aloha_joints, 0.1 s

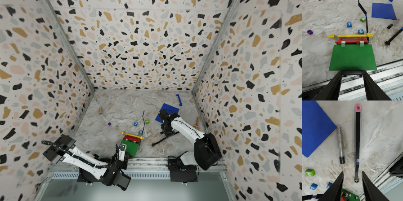R joints 29 79 53 -62 3 93, 202 -201 81, 6 -4 -100, -90 -44 -4, 41. L joints -114 81 42 -62 -49 -104, 50 95 90, 74 -19 -64, -24 -97 1, 47. Camera -133 -52 872, 64 -3 -76, 0 -100 4
[-1.985, 1.406, 0.734, -1.080, -0.856, -1.813, 0.51, 0.514, 1.380, 0.929, -1.083, 0.054, 1.626, 0.44]

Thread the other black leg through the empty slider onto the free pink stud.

[-1.985, 1.406, 0.734, -1.080, -0.856, -1.813, 0.03, 0.497, 1.355, 0.885, -1.098, 0.115, 1.602, 0.45]
